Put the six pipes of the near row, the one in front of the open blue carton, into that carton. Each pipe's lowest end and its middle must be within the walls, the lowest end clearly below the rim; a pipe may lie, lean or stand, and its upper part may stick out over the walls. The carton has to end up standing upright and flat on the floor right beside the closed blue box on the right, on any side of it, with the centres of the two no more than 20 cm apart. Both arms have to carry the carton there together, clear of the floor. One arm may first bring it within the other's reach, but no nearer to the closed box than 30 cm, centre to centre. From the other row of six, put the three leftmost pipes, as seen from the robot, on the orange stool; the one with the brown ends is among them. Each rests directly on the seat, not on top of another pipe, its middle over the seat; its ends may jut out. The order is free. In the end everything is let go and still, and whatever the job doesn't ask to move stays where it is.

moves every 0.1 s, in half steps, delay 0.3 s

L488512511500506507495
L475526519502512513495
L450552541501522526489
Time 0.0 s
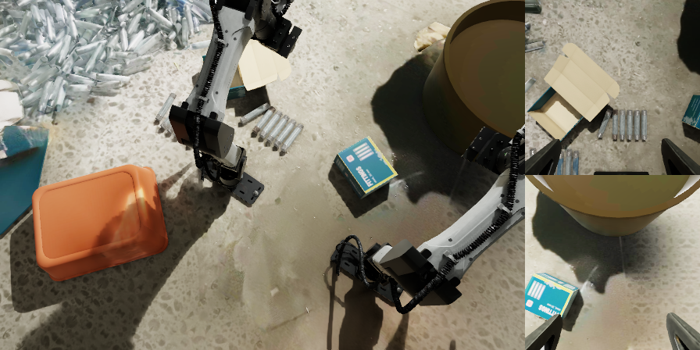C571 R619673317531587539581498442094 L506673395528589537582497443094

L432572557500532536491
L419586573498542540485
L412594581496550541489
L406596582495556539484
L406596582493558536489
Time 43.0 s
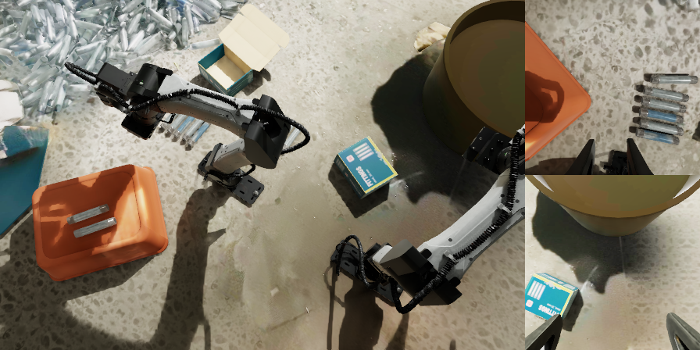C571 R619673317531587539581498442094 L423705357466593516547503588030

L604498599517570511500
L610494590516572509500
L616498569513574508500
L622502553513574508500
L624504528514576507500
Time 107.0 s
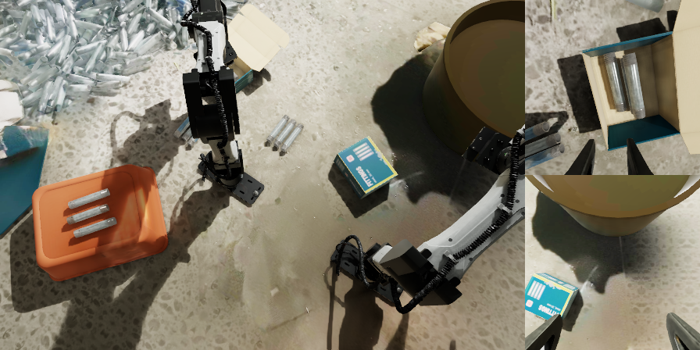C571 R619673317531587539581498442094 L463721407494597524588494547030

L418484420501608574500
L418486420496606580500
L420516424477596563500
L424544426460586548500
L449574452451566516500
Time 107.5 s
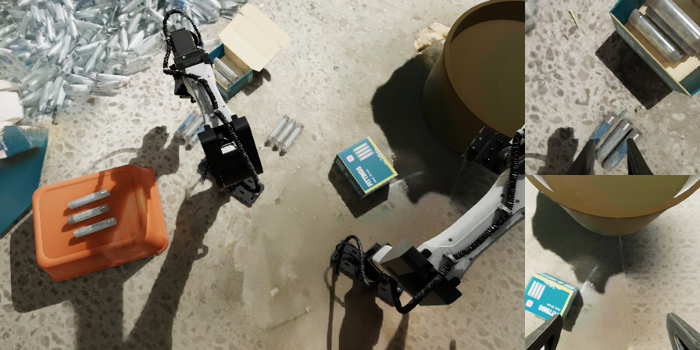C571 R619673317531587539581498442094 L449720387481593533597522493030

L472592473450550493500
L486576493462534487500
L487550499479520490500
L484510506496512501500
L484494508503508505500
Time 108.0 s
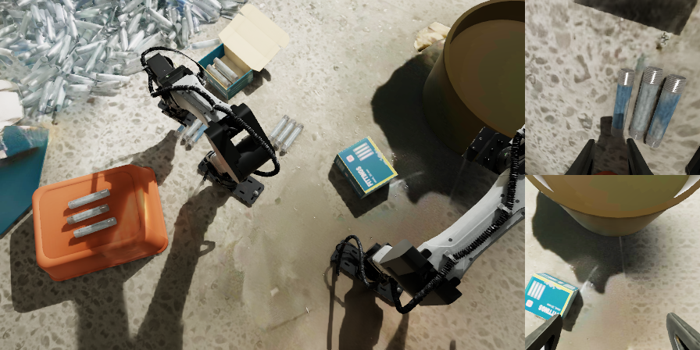C571 R619673317531587539581498442094 L439733374483598514584521450030

L484488508506506508500
L484486508506504508500
L486486507506504508500
L486486507506504508500
L486486507504504507500
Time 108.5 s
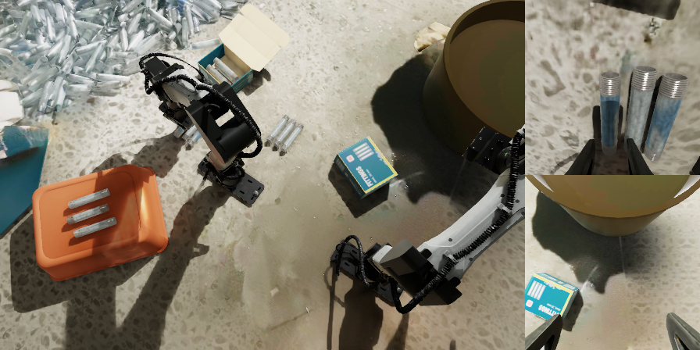C571 R619673317531587539581498442094 L439739373489599507582513444030

L486486507506504506500
L486486507507504507500
L487488506504502507500
L489488505504502507500
L489488505504502507500
L489488505504502507500
L490488507504502507500
L490488507506502506500
L489488505506502506500
L489488505504502507500
L489488505504502507500
L489488505504502507500
L489488505506502506500
L490488507506502506500
L490488507504502507500
L489488505504502507500
L489488505504502507500
L489488505506502506500
L486494504499502503500
L485502503493502497500
L485504503492502496500
L490506499493502497500
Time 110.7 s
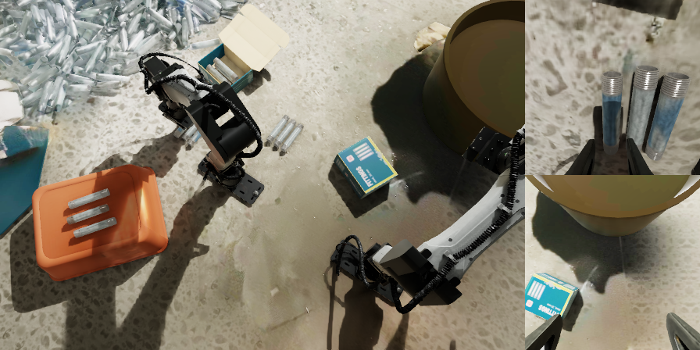C571 R619673317531587539581498442094 L438739373489599507582513444030

L493508497493502497500
L493512497492504496500
L492514498490502492500
L488514501491502494500
L488512501491502494500
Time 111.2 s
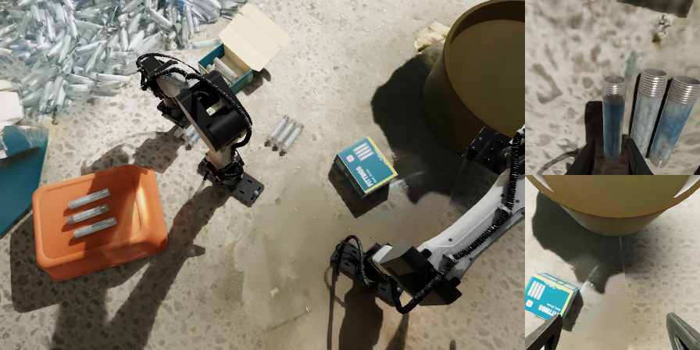C571 R619673317531587539581498442094 L438742374494600501582506443030

L492512498491502494500
L492508498495502496500
L493504497496502498500
L496504493
L496504493
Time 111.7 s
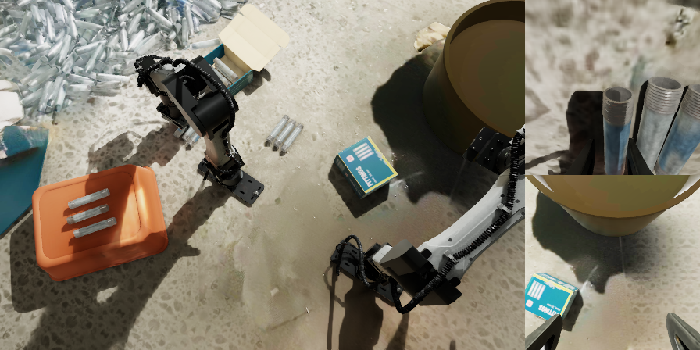C571 R619673317531587539581498442094 L437746374500600493582497443030

L496504493
L496504493
L496504493
L496504493
L496504493
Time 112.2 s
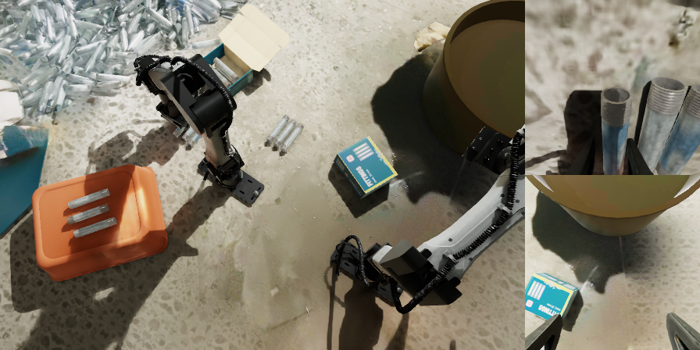C571 R619673317531587539581498442094 L437746375500600493582496443030

L496504493
L496504493499502498479
L496504493499502498478
L499504491497504499489
L499504491497504499489
L499504491497502499489
L492478496508502509490
L488454501518502517490
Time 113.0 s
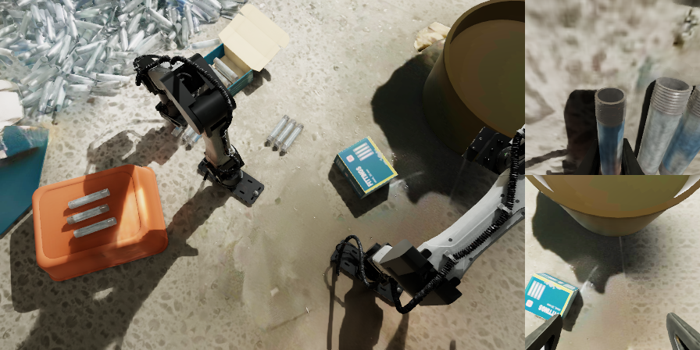C571 R619673317531587539581498442094 L436746375500600493582496443020

L479412509533502531490
L472376516544502540490
L494372535548484533490
L522386550547466519490
L552426567537442494490
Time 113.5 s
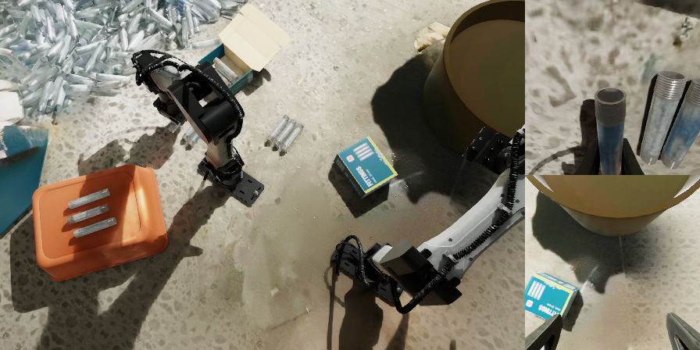C571 R619673317531587539581498442094 L434739377491600503582509444020

L568454577533424478490
L572474575525408466490
L572486572521398459490
L572486575518392462490
L573484576516388463490
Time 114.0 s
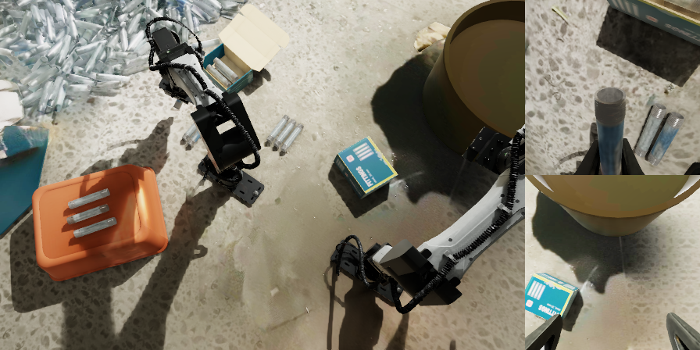C571 R619673317531587539581498442094 L442724389482596522591524468020

L573482581514386464490
L572482579513386465490
L567502571504394471490
L562520564497402473490
L537546538484428484490
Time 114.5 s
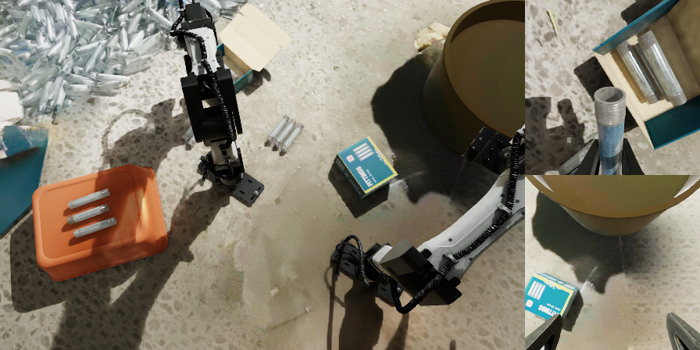C571 R619673317531587539581498442094 L458724405492598519597503526020

L517562515477454491490
L503552501479474494490
L499538498483486497490
L501522502490494499490
L499516503492496498490
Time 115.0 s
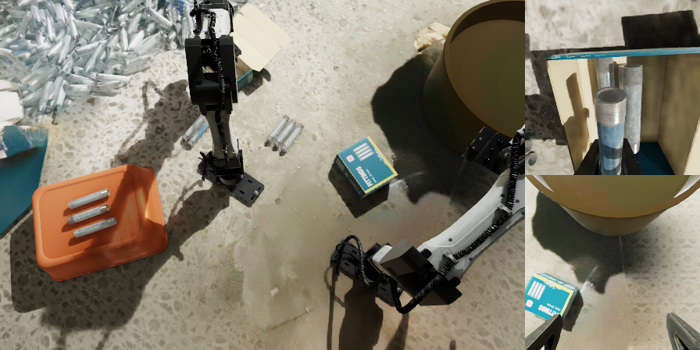C571 R619673317531587539581498442094 L467735415496600506575500566020

L498506501
hold
hold
hold
L499500503502500499514
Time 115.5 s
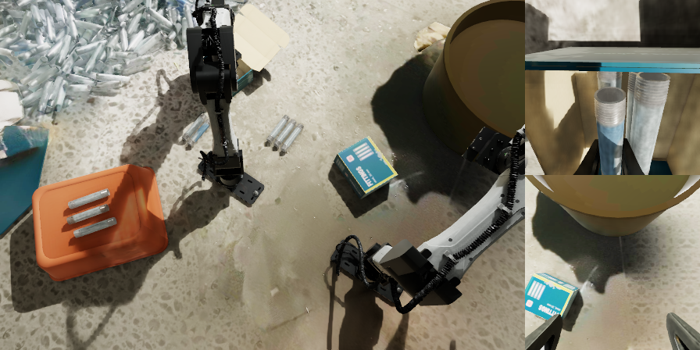C571 R619673317531587539581498442094 L467740415496600497573505569020

L498500501502498499510
L501500502502500499507
hold
hold
hold
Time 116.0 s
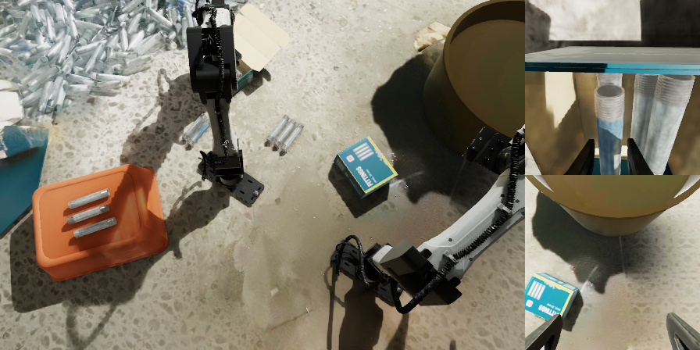C571 R619673317531587539581498442094 L468741414496600497573505569030

L499476503510500501500
L499456503517500501500
L499412503534500501500
L501372504552498502500
L486372478552520509500
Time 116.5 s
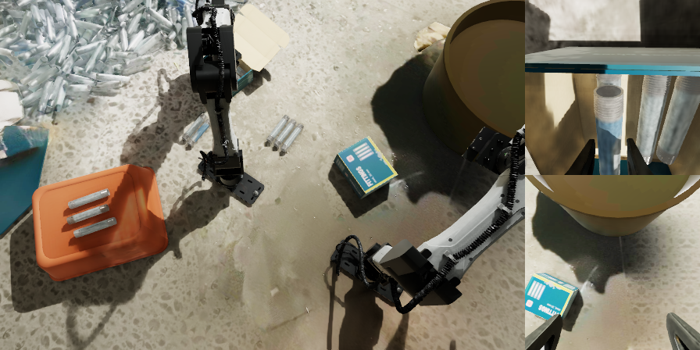C571 R619673317531587539581498442094 L468741415496600497573504569030

L471396457544542516500
L457446428525566527500
L447478420513582537500
L446490419508596545500
L447490420508602552500
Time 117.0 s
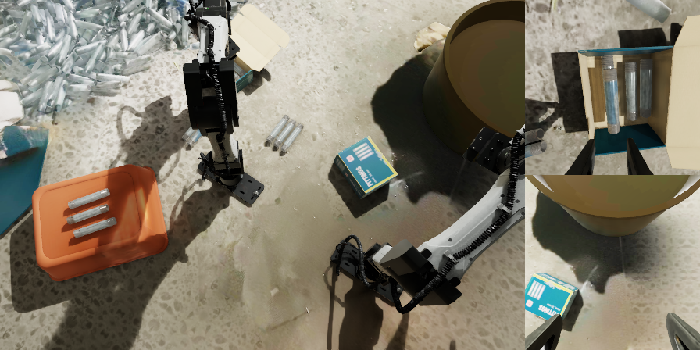C571 R619673317531587539581498442094 L466721410494597524578490561030

L443486422510606561500
L444484424508608569500
L443486425501606577500
L441488426494604581500
L441518426480592571500
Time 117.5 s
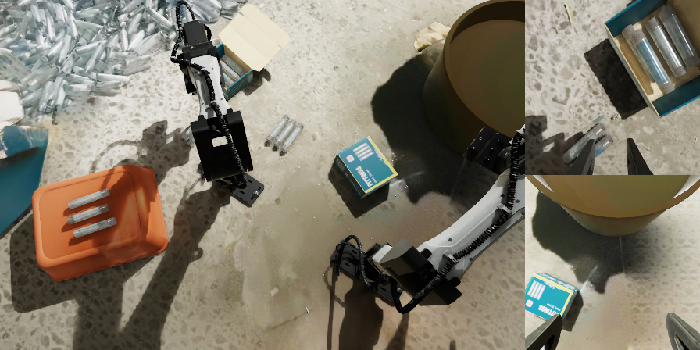C571 R619673317531587539581498442094 L456720391487594532599509514030

L444548427466582561500
L462578451452562525500
L478590474445544496500
L487572494455528487500
L489550502471516488500
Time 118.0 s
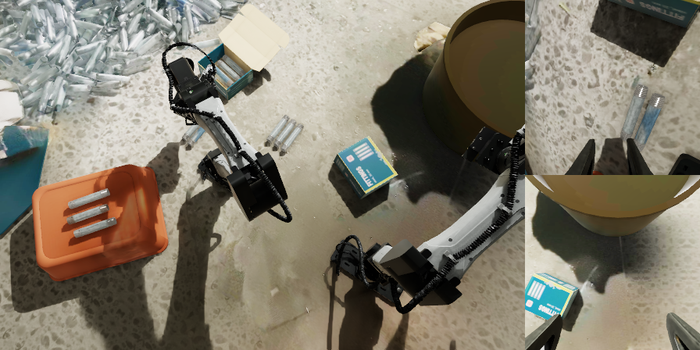C571 R619673317531587539581498442094 L446724374472590534584540464030

L485510510493510500500
L481490515504506507500
L482484512506506508500
L485486510506504508500
L487486509506504508500
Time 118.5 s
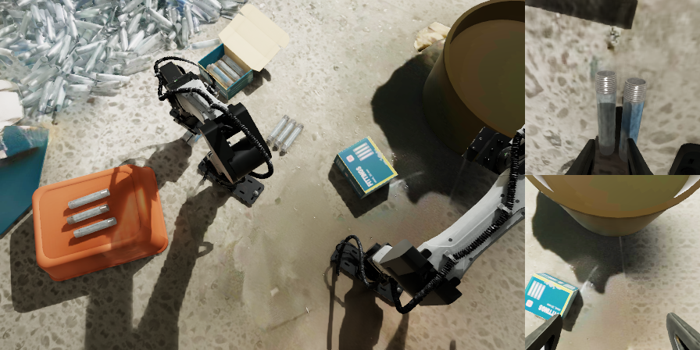C571 R619673317531587539581498442094 L446739370487599509581516444030

L488488508504504507500
L488488508504504507500
L488488508504504507500
L487488506504504507500
L488488508504504507500
L488488508504502507500
L490488507504502507500
L490490507504502507500
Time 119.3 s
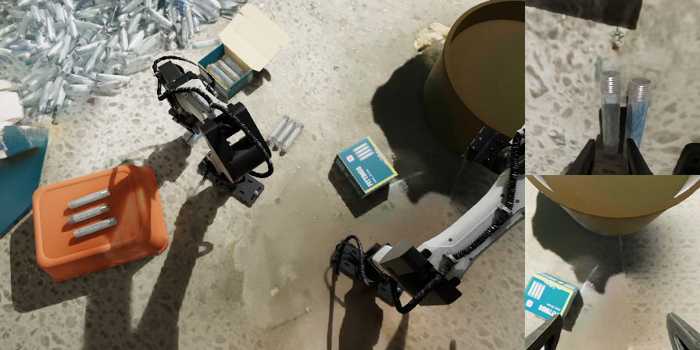C571 R619673317531587539581498442094 L445739371487599510580517443030

L492490506504502507500
L492490506504502507500
L492490506503502505500
L492490506503502505500
L492490506503502505500
L492490506503502505500
L493490504503502505500
L493490504503502505500
L493492504503502505500
L493492504503502505500
L493492504503502505500
L493492504503502505500
L491498504497498499500
L487504506492494496500
L489512505487494492500
L496520498486494490500
L501524494485494488500
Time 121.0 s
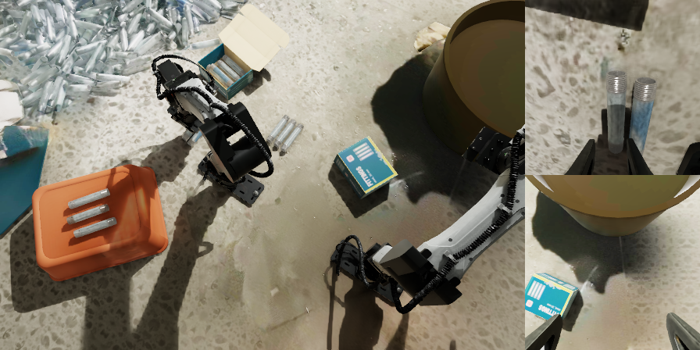C571 R619673317531587539581498442094 L444738372486598511580518443030

L501524494485494488500
L498526497483494489500
L498528497482494488500
L498526497485494488500
L498532494485494488500
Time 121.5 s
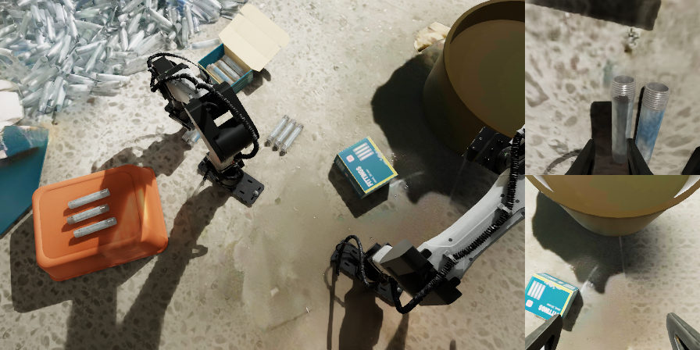C571 R619673317531587539581498442094 L443741373492600502581508442030

L498534494487494492500
L498536494488494493500
L498536494493494497500
L498534494496494498500
L498534494497494499500
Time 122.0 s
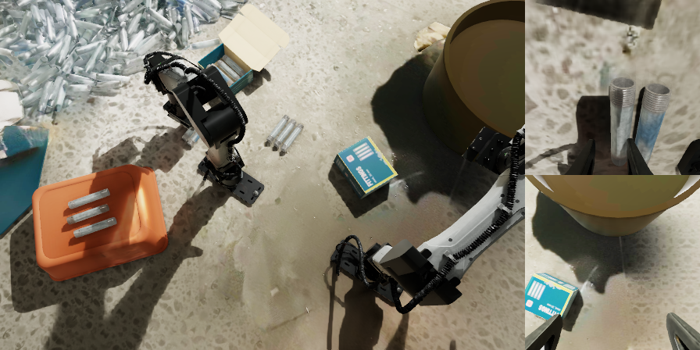C571 R619673317531587539581498442094 L443742373499600493582497442030

L498534494497494499500
L498534494497494499500
L498534494497494499500
L498534494497496499500
L498534494497494499500
L498514494507496507500
L498494497517496515500
L498492497518496517508
L498492497513496513508
L502504492505496504505
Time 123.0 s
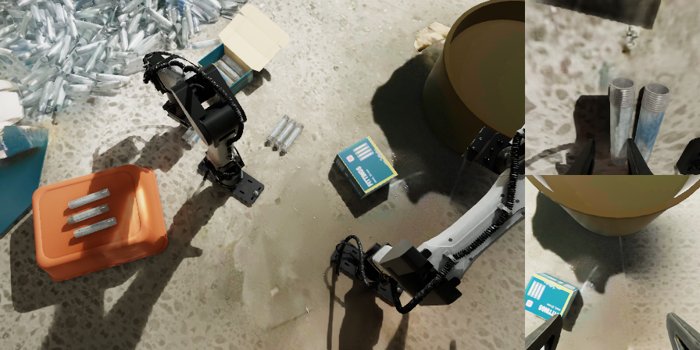C571 R619673317531587539581498442094 L443742373498600494582498442030

L509514484496496498500
L512524482490496492500
L512530482486496490500
L512536482482496488500
L511538483481496486500
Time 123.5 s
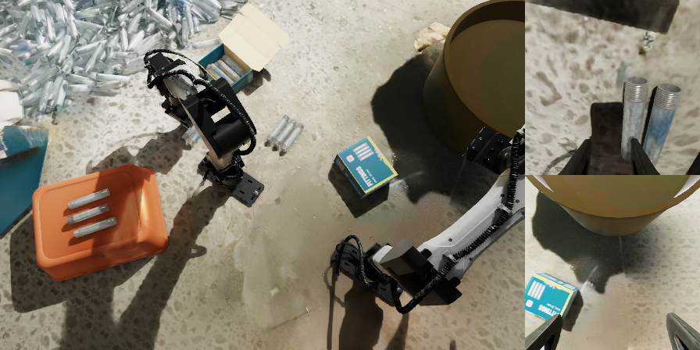C571 R619673317531587539581498442094 L441740375490599504581510443038

L511538483481496486500
L512542482481496486500
L512542482485496488500
L512540482487496492500
L512540482491496494500
